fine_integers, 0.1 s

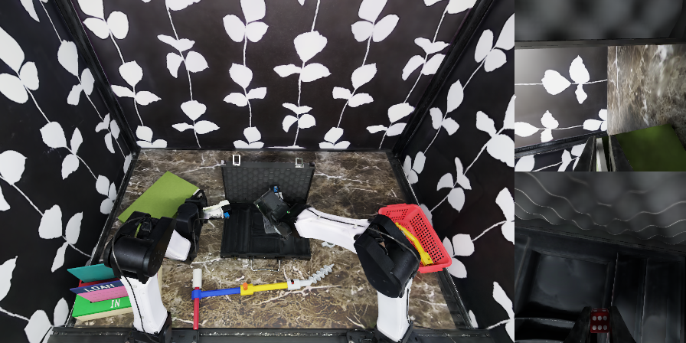R 364 -27 64, 57 2 -82, 13 -99 6, 15. L 442 241 93, 98 -2 -22, -22 1 -98, 13. Camera -114 51 893, 64 -1 -77, 0 -100 1
36371,-2676,6365,29689,2186,9267,1474,44196,24126,9281,-13517,13905,-11097,1307

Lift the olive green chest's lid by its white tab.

34674,-5652,9624,29581,2276,8843,0,44221,24621,9882,-13791,13936,-11200,1263
